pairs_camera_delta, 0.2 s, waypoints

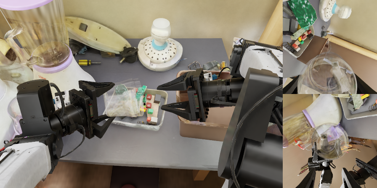R 53 8 582, -92 7 39, 22 92 34, 46. L -75 17 621, 70 -33 63, -1 -89 -45, 82. Camera 665, 0 -62 -78

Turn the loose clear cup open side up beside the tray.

R: position x=-12 y=-1 z=+9 rotation rx=-3.1 ry=-4.7 rz=+6.2 grip=-1 | L: position x=+10 y=-37 z=-34 rotation rx=+7.4 ry=+8.7 rz=-3.5 grip=-6
